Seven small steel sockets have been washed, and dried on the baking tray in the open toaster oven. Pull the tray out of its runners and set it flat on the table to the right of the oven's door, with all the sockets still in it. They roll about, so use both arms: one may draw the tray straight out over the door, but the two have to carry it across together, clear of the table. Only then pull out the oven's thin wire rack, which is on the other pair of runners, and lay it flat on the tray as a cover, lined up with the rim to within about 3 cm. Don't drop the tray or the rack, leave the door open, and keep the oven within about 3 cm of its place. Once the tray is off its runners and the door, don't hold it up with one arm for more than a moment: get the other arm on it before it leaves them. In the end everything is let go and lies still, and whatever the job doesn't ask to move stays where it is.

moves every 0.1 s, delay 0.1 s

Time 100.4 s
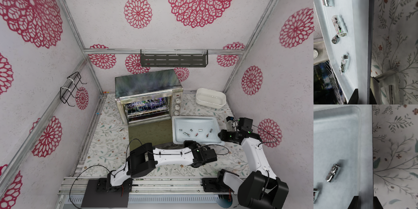C551 R601694347487582555598520493019 L546693337503563577493577437010

R538496511508501497500 L541507515504505499491
R539497512509500497500 L541508516504504499491
R535494513509500496500 L536507515505504499491
R529500514509499496500 L530515514504503499491
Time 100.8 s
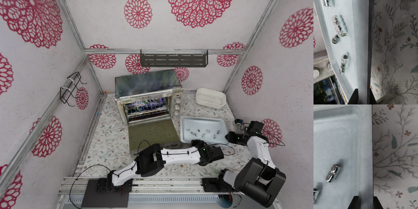C551 R612698346489583555597521486019 L557696339507564577488577437010

R523507516508498496500 L524521514504502499491
R516515516508498497500 L518528513503501499491
R509521515507497497500 L511532511
R505519513507497497500 L506530509502501499491
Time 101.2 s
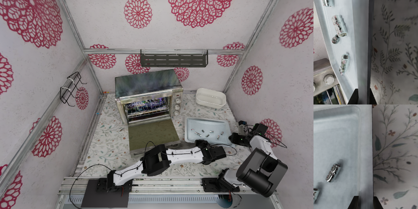C551 R621706347492583555596521482019 L566704342511564576486577437010

R504513514508497496500 L504526509
R504508514508497496500 L504522509503500499491
R504504514508497496500 L504518508503500499491
R503502514507497496500 L503516508503500499491
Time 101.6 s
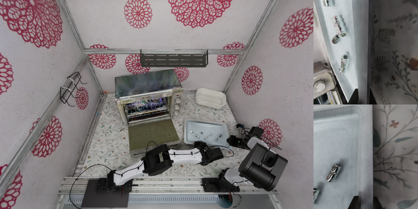C551 R621714347492583555596521482019 L566711343512565575485576437010

R503501513507497496500 L502514507
R503501512507497496500 L502514506
R502502512506497496500 L502515505
R502504510505497496500 L501517504
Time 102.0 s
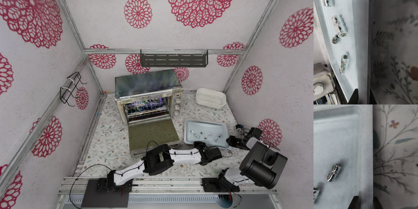C551 R621716348492582556596522482019 L566714344512564576485577438010

R502504508504497496500 L501516503
R501503507503497496500 L500515501
R501502505502497497500 L500513501
R501502504502497497500 L500512501
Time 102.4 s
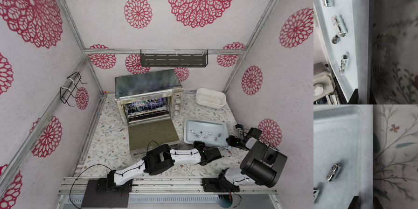C551 R621716349492581558596522482019 L566715345512562578485578440010

R501502504502497497500 L500512501
R501502504502497497500 L499512500
R501502503502497497500 L499511500
R500501503501498497500 L500510499
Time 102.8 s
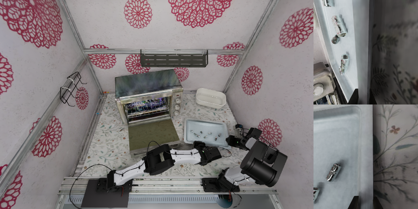C551 R621717350492580559596522483019 L566715346512561578486579441010

R500500502501498497500 L500509498
R500500501500498497500 L500508498
R500500500500498498500 L499508498497500500491
L499507498497500500491
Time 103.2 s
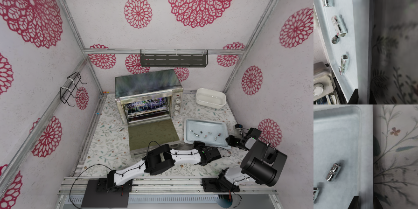C551 R621717350493580560596521484019 L566716346512560579486580441010

L500507497497500500491
L500507497497500500491
L500506497497500500491
L499506498
L499506497
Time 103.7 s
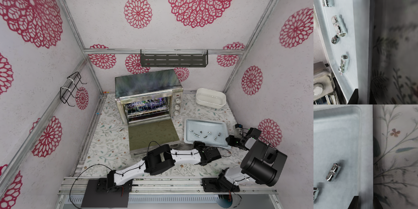C551 R622717351493580560597520484019 L567716346512560579487580441010

L499506497
L499505497
L499505497
L499505497
L499505497
R499500499499500500508 L500502499498501501508
R500499500 L500499500
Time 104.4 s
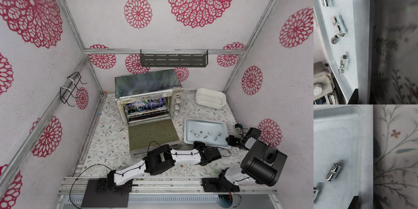C551 R622717351493580560597520485019 L567716346512560579487580441010

R500499500499501501514 L501498500498501501514
L500494502
R500498500500505504507 L500494500
R500498500500507506500 L498495498502501501493
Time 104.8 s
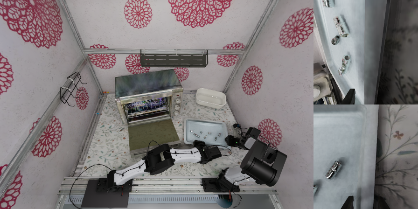C551 R622718350494581559599513491032 L567716346512564576488577438022

R499497501500508507505 L498494495
R499496501501508507505 L498492493503500501504
R500492501501507507500 L497486489504500501507
R501487501501506506500 L496484483504500501500
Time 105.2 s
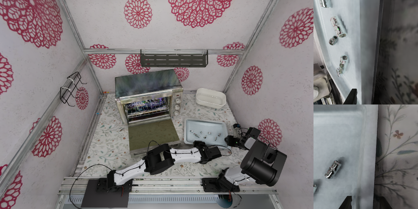C551 R622718350494581559599514491037 L567716346513565575487576436019

R502473501501506506500 L494477473504500502500
R503462502501505505500 L492469464505500501500
R502453502501505506500 L482452475506500500500
R500451500500505507500 L472434491507499498500
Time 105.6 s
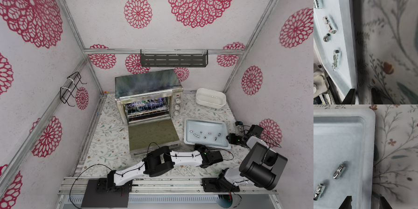C551 R623709352495580560599513490037 L565716337511568572483573434021

R497456498498505508500 L468428515509497495500
R494474495497505509500 L482429526513495491500
R492490494497505509500 L499431531517495487500
R492501492497505509500 L510434529519495485500
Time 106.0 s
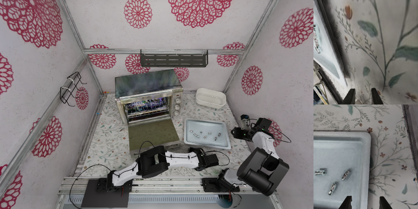C551 R625696353496579561599512490037 L554714332505576564474563427021

R495489496498505508500 L501430533520496485500
R497487498500505507500 L502430532520496485500
R499487501501505506500 L504429532521496485500
R498492500501505505500 L514428531522495482500
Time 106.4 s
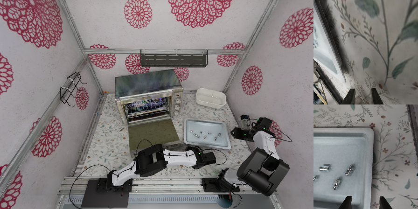C551 R624695352495581558598514490037 L550714333504578563472561426021

R497495500501505506500 L516431528522496483500
R499495500501505505500 L515433527521496483500
R499494501501505505500 L515433527521496483500
R499484503502504504500 L503430534521495484500
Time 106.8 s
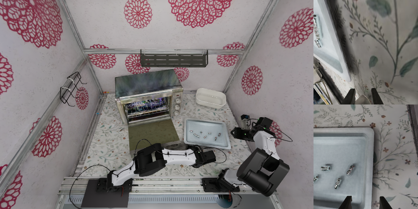C551 R623694352494581558598515489037 L551712334506577563473562427021

R500476504502503503500 L487435541520494487500
R500471504 L473446544518494491500
R499472502 L467457545516494495500
R498482499 L466464541516494496500
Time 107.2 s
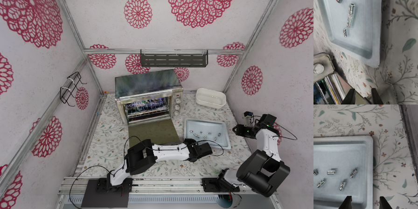C551 R624688353495580560598517486037 L547701340512574567480568429021

R497490498498500503500 L467466536515493495500
R496495497498500503500 L467467533515492495500
R497497498 L466467532515491494500
R498499499 L464469531515491495500
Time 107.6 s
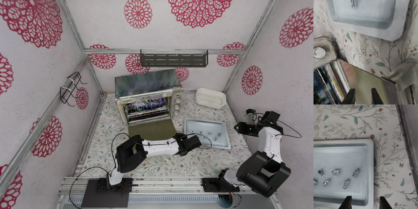C551 R624682353494580560597518486037 L534698348508572569481569430021

L461470530514490495500
L475471525514492495500
L475472525514492495500
L472473525514492496500
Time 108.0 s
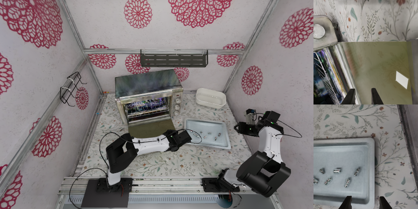C551 R624682353494580560597519486037 L522696353505571570486570430021

L462475527514490497500
L472474525514491497500
L473473525514491496505
L470473525514492496505
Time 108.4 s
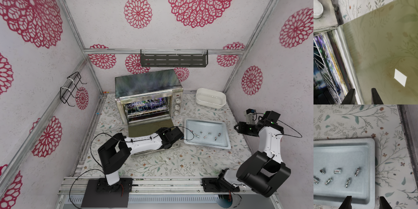C551 R624681353493580560597519486037 L511695358501570571490571430022

L460474527514490497500
L470474525514491498500
L472473525514492498500
L470475525513492498500
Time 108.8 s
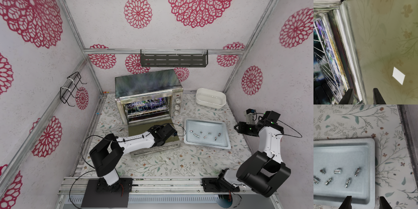C551 R624681353493580560597519486037 L500694362498569572494572431026

L459476527513490499500
L469475524514491498500
L470475523514492499500
L468475524513492499500
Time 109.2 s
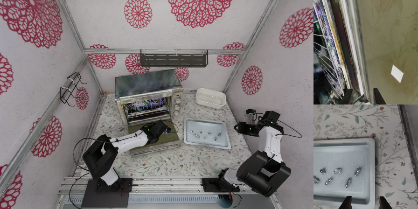C551 R624682353493580560597519486037 L490694366495569572497572431026

L461475526513490499500
L468475524513491500500
L474476521513492500500
L478477519513493500500
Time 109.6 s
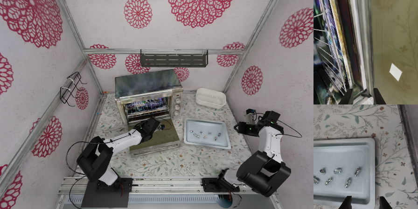C551 R624682353493580560597519486037 L480693370492568573501573432026

L476477519513492500500
L477476518513492501500
L481476517513493501500
L483477516513493501500
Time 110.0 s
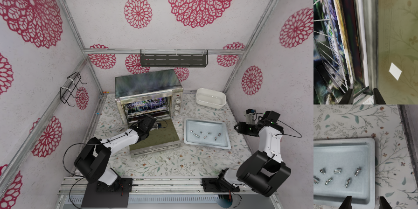C551 R624682353493580560597519486037 L475693372491568573503573432026

L484477515512493501500
L484477515512493501500
L484477515512493501500
L484477515513493501500
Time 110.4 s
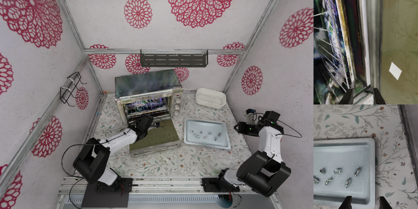C551 R624682353493580560597519486037 L472693373490568573503573432026

L486478514512493501500
L489478512512493501500
L491477512512493501500
L492477512512493501500
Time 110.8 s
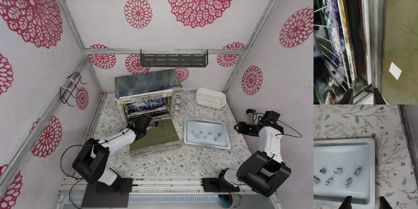C551 R624682353493580560597519486037 L471693374490568573504573432026

L492477512512493501500
L492477512512493501500
L491478511512493501500
L491482509510493502500
L491487506507494502500
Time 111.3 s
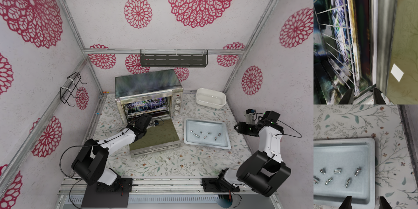C551 R624682353493580560597519486037 L471690375490565576505576436026

L492494503504496503500
L495497501502497502500
L497499500
L498501500
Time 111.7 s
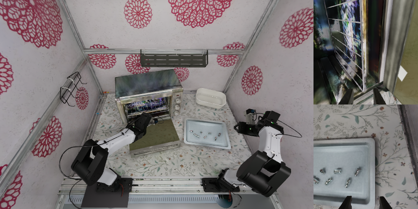C551 R624682353493580560597519486037 L469687377486559579507581441026

hold
L501502499
L500502499
L501502499
L501502499
L500502499
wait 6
L499505505
L498509510
L496514518
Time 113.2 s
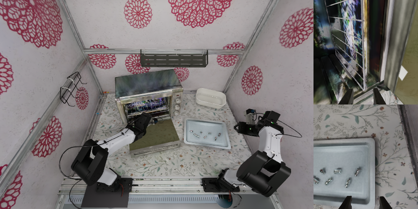C551 R624682353493580560597519486037 L468687377485559579507581442026

L497518522
L499517523
L502510519
L504506518502503500500
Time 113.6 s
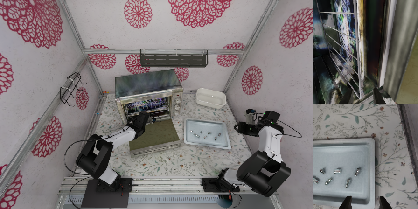C551 R624682353493580560597519486037 L465692381483561578508579440026

L505504517502503499500
L504504517502502500500
L504503516
L504502516
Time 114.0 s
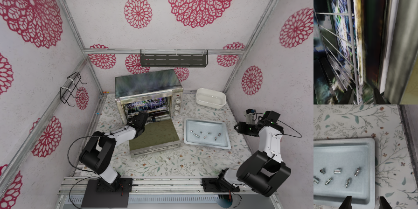C551 R624682353493580560597519486037 L465695384484561578508579440026

L505500517502502499500
L504499516503502499500
L505498514502502499494
L506497511502502499494
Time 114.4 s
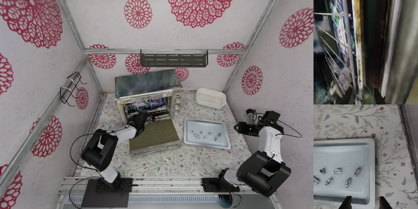C551 R624682353493580560597519486037 L464697387484561578507579440025

L506497509
L505498508
L505498508
L505498508
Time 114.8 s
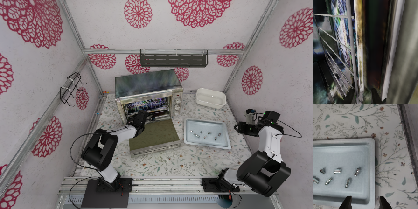C551 R624682353493580560597519486037 L464697387485561578508579440021

L504497507502501500493
L503497504501501500493
L501498501501500500483
L501499500500500500486
